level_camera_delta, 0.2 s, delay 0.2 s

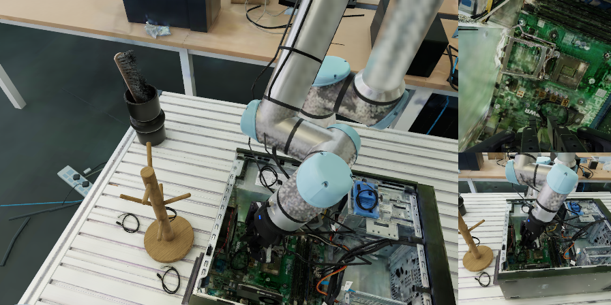R 40 672 298, -36 93 7, 11 11 -99, 17. Camera 742, 0 77 64, 100 0 0

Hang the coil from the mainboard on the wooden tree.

R498512502500501500499
